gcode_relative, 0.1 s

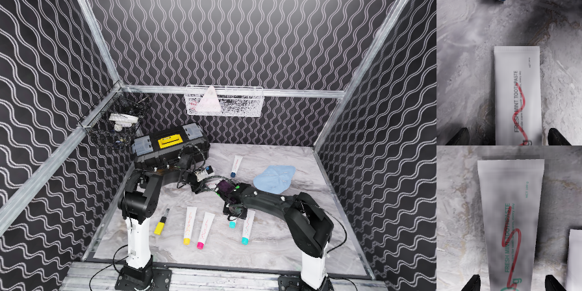R 269 -41 29, 20 -4 -98, -18 -98 0, 55. L 421 111 23, 24 -62 -75, -93 -36 0, 64. Camera -93 23 838, 70 3 -71, 5 -100 1

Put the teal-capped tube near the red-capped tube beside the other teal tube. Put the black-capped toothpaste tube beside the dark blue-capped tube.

T1 G91 G1 X0.0 Y0.0 Z0.5 A0.0 B0.0 C0.0 S54.8
T2 G91 G1 X0.0 Y0.0 Z0.0 A0.0 B0.0 C0.0 S64.5
